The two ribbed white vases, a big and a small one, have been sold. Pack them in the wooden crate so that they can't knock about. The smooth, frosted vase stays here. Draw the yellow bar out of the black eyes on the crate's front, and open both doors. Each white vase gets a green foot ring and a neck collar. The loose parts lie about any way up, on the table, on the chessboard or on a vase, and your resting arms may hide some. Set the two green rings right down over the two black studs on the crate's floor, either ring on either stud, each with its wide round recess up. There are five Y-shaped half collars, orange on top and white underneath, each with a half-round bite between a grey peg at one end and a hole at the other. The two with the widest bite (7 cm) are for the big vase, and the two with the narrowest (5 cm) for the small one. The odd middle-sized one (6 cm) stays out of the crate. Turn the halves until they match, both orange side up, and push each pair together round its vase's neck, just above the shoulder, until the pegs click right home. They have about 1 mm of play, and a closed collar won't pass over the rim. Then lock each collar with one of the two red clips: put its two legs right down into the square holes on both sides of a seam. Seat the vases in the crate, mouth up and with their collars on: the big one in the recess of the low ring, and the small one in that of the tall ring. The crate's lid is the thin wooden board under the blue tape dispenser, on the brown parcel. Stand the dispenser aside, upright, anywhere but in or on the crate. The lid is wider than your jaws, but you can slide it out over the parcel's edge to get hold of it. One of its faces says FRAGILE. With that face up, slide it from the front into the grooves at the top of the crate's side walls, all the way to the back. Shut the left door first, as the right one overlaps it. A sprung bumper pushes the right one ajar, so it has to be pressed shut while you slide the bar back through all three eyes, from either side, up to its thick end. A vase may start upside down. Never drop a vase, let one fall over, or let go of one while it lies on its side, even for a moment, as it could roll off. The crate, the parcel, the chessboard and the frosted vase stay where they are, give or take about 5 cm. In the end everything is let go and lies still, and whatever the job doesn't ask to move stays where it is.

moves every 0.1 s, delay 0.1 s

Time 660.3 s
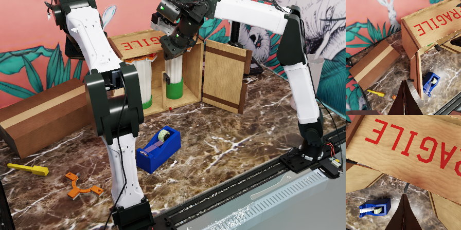C538 R495640497460584538569500572000 L446622468502578562600501497000

R508493499503503501500 L502506496497500499500
R507492499503503501500 L502506496497500499500
R507493501502503501500 L502506496497500499500
R508493502502503501500 L502506497497500499500
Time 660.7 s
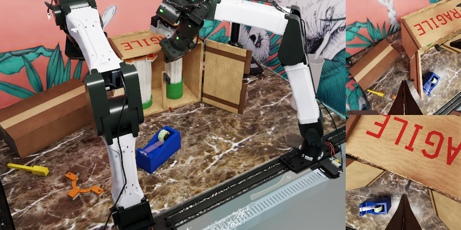C538 R495641495461584537569500573000 L447622467502579561600500497000

R508493503502503501500 L501504498
R508493503502503501500 L501502499
R508493503502503501500
R508493503502503501500
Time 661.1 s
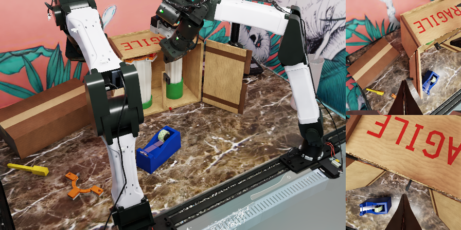C538 R495641495461584537569500573000 L447623467503580560600499497000

R508493503502503501500
R507493504502503501500
R505494504502503501500
R503498504
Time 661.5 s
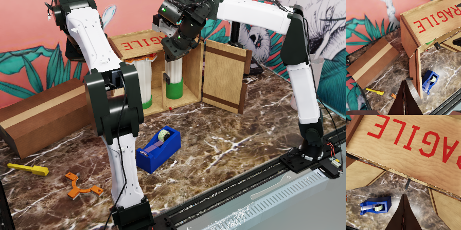C538 R496639495460583538569501572000 L447623467503580560600499497000

R502501503
R502501503
R501500503
R501500503
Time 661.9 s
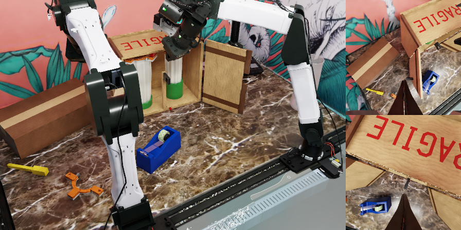C538 R497639495460583538570500571000 L447624467503580560600499497000

R501500503
R501500503
R501500503
R501500503
R501500502
R501500502
hold
R500498501
